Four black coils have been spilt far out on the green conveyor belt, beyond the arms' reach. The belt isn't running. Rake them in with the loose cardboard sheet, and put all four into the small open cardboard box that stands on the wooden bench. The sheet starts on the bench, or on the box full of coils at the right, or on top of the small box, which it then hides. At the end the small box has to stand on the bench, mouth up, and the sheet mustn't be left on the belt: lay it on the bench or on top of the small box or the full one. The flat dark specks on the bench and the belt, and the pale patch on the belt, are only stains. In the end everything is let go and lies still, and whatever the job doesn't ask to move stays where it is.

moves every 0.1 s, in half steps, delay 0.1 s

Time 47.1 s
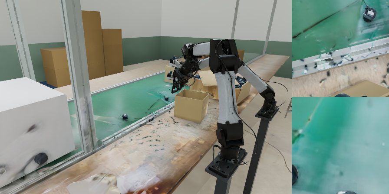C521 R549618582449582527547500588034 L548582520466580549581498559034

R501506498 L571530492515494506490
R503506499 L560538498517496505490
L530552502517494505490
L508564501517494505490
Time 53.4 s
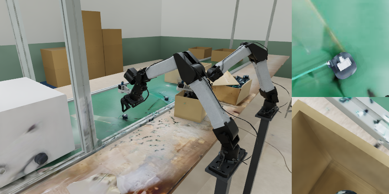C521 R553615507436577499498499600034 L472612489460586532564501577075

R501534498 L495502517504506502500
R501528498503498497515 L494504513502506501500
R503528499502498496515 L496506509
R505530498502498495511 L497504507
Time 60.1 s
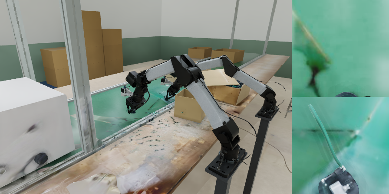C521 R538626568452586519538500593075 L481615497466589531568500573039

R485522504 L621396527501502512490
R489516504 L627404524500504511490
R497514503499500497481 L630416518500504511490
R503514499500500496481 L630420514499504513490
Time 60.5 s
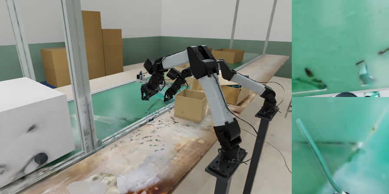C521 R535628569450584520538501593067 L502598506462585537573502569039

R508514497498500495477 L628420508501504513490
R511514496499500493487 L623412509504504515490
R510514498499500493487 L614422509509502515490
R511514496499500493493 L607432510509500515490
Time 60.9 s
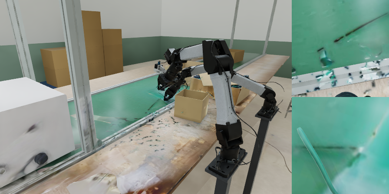C521 R534628570450584520538501593042 L525584512460580544578504563039

R510512498499500493491 L603466510507500514490
R510512498498500495494 L600492516506500511490
R510512498498500495492 L598524515504502511490
R510510498500500496494 L593538522504502511490
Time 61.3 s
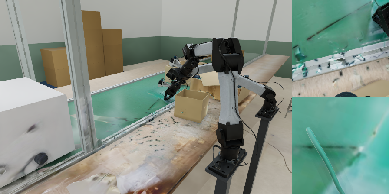C521 R535628569450584520538501593034 L546583516460578549581505558039

R508510497500500496488 L575544522509502510490
R508510497500500496488 L558546528511500509490
R520488494500500496489 L524572519510498507490
R530468491 L499592513506494507490
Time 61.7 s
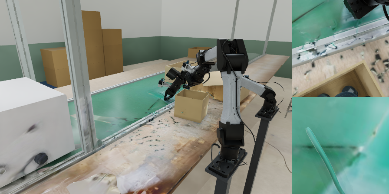C521 R535628569450584520538501593034 L560590519462575554584505553039

R536450488 L486614502499492506490
R534434487 L487620501498494505490
R519434491 L487604499498494505490
R506436496502500505490 L488586497498496505490
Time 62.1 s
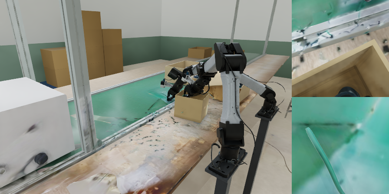C521 R541628567456588518538500592034 L560609518461577550584507554039

R493434501504498511490 L489562500499496506490
R490434502503498512490 L489550495498496505490
R489434504503500512490 L489534495498496505490
R487434501503498512490 L490524493498496505490
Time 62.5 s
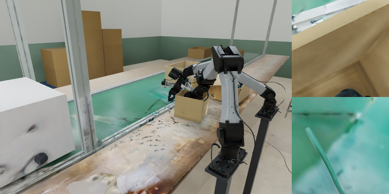C521 R543628567458589518538500592034 L560616518461577550584507554039

R483436503505498513490 L488518493498496505514
R481440504504498515490 L489518491496496505509
R480450506504500515490 L490518489495496507507
R483470503502500510490 L491518490494498504500
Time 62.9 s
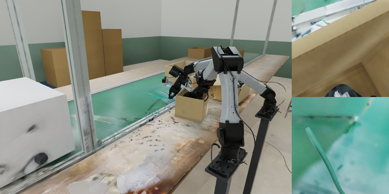C521 R542621567455587519538500593034 L559616519460576551583507555048

R488492503501500507490 L492520488494498504500
R493506501 L494518489494498504500
R493508501 L495512491
R496510498 L497504497
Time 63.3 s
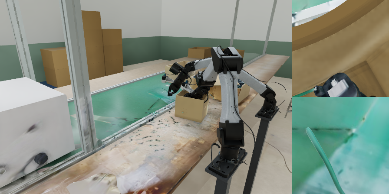C521 R541618568452585520538500593034 L558619517458576549583510556048

R500512500
R503514499
R503514499
R503512497
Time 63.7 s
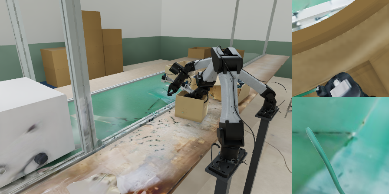C521 R540619568451585520538500593034 L558619517457576549582510556048

R501508498
R501508498
R501508498
R503508499
R503508499
R503508499
R503508499
R503508499
R503508499
R502506501
hold
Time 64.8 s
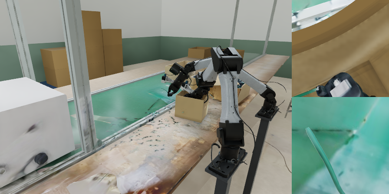C521 R541619568452585520538500593034 L558619517457576549582510556048

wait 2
L500476500505500498500
L500454500512500499500
L502416501520500500500
L501378503529500500500
L502362501533502499500
L502366495529502498500
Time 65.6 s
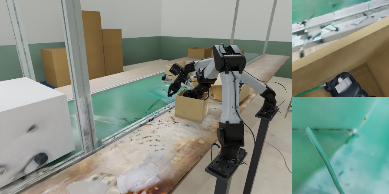C521 R541620567452586520538500593034 L558606517457571556582505557048

R503478488500498500490 L501398483517504497514
R505458478498494499490 L501426474504504495514
R513426462498492499490 L488442453492506492507
R517390451498488504490 L476444437485504489500
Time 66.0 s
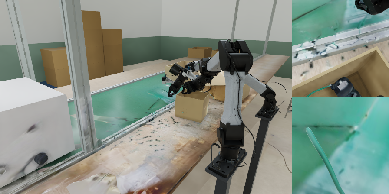C521 R542621566455587518537500593034 L558595513459569559583502556061

R516342428502486510490 L456428413485502485500
R517302413505484518490 L448418394484502482500
R519296388508482521490 L446414380484502482500
R525316373506482520490 L449416373482504481500
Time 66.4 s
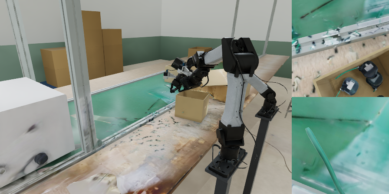C521 R543601555450585515531501595034 L547584498461577551580501560061

R534358364506482516490 L455420371482506481500
R538390364505484513490 L458424368482506481500
R541428372504486511490 L464428364484506482500
R536444380505488513490 L471430363486508483500
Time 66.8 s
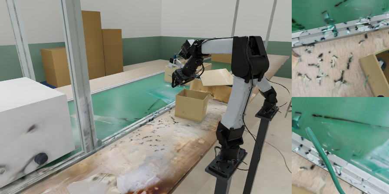C521 R548586531444582509518502598034 L535572478465583543577500563061

R532468389507488514490 L473432363488506484500
R528486392507488514490 L474430366490506487500
R520502410505490518490 L477434378494504489500
R510508428504492519490 L481440389495504491500
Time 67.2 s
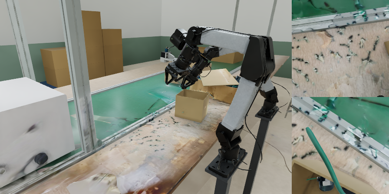C521 R555591511445583504508501600034 L525561456466587536573500568061

R500526461504498521490 L488448407499504493500
R491538485504502521490 L493452422500502496500
R493550501503504519490 L496462444503502497500
R491556505502504516490 L494468458504502500500
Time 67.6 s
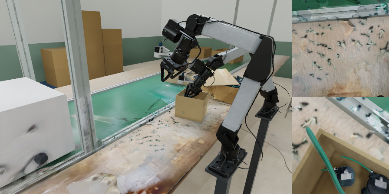C521 R558605506445584502505500600034 L520554441465588532569501572061

R489554504503504512490 L500480480505504498500
R489558504502504510490 L506486496505506498500
R494552504504504506490 L508488508507508499500
R500542504503504503490 L507488510506506501500
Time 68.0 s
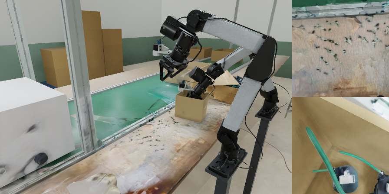C521 R559616506444583502505501600034 L519553437466589531569501573061

R498516504505504504490 L505488509506506501500
R494500504504504506490 L505488509506504501500
R494494504504502506515 L504488506506504501500
R497496503503502503515 L502492505
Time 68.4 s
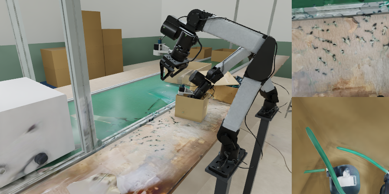C521 R558618506444583503506500600036 L520552438467588533570499572061

R499498502503502503511 L501496503
hold
hold
R504500502
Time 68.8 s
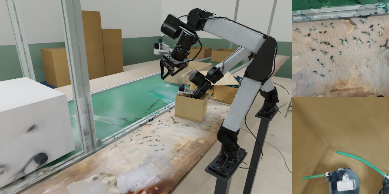C521 R558618506443582504506500600047 L520551439467588535571498571061

hold
hold
hold
hold
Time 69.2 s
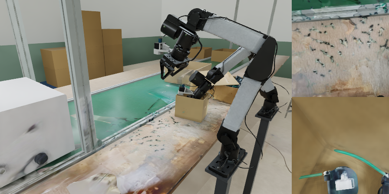C521 R559619507443582505507499600047 L520551439467588535570498571061

R501496498
R500496500
R500496500
R500494500
R500496500
R500496500
R500494500
R498494499
R498494499
R498470499499500506500
R498446499499500513500
R498406499499500522500
R497376501499500528500
R503376499498500525500
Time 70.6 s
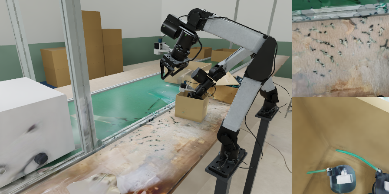C521 R559608507437577504507500600047 L520551439467588535570498571061

R511394500499500517500
R523428508498500504540
R531452518500502491540
R544460544499506482523
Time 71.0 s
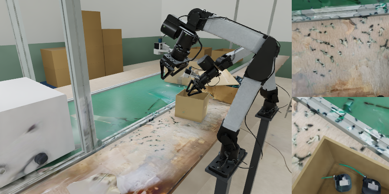C521 R561593507430571504507501600086 L520551439467588535570498571061

R551456567499510478500
R566440603498516479500
R576432621498520479500
R586432628499520482500
